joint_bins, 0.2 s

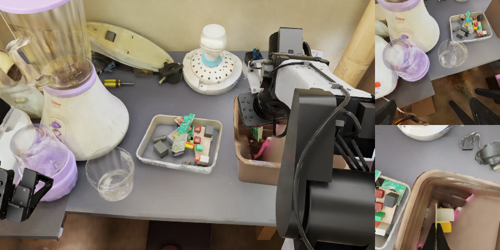R joints -9 100 69 -35 -8 -17, 406 -176 101, 43 8 -90, 18 -98 -1, 2. L joints 50 63 60 -72 38 65, 208 227 215, 60 -24 -76, -36 -93 2, 94. Camera -57 -20 665, 62 -2 -78, -3 -100 0

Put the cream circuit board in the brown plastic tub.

128 130 126 131 128 127 0 128 128 128 128 128 128 255
